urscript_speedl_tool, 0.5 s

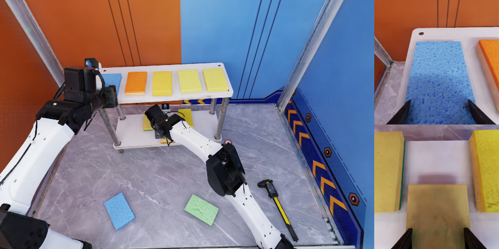R -89 718 574, -4 78 62, 100 -1 7, 56. L -281 448 528, -7 48 87, 100 1 8, 62. Camera 810, 0 76 65, 100 0 0

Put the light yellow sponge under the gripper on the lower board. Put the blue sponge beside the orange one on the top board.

speedl(in_tool([-0.002, 0.002, 0.003, 0.00, 0.00, 0.00]), a=5) # right
rq_move(215) # right
speedl(in_tool([0.000, -0.002, 0.001, 0.00, 0.00, 0.00]), a=5) # left
rq_move(199) # left
